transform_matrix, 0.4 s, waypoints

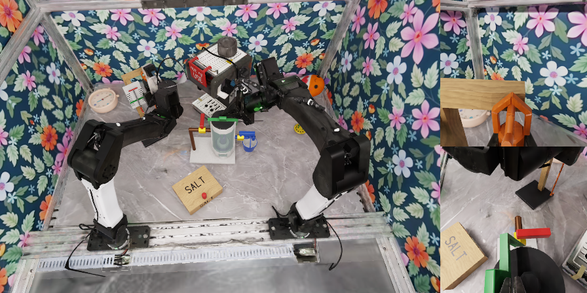R 313 -73 261, 11 81 -58, 99 -14 0, 0. L 487 199 258, 81 58 0, 58 -81 -1, 17. Camera -188 -35 875, 53 -2 -85, -5 -100 -1
right matrix: 0.081 0.991 0.111 0.313 0.571 -0.137 0.810 -0.073 0.817 -0.003 -0.576 0.261; gripper: 0.000
left matrix: 0.005 0.581 0.814 0.487 -0.005 -0.814 0.581 0.199 1.000 -0.007 -0.001 0.258; gripper: 0.017

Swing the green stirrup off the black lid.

right matrix: 0.071 0.989 0.128 0.277 0.561 -0.145 0.815 -0.070 0.825 0.014 -0.565 0.250
left matrix: 0.000 0.579 0.815 0.487 -0.002 -0.815 0.579 0.199 1.000 -0.002 0.001 0.258; gripper: 0.000
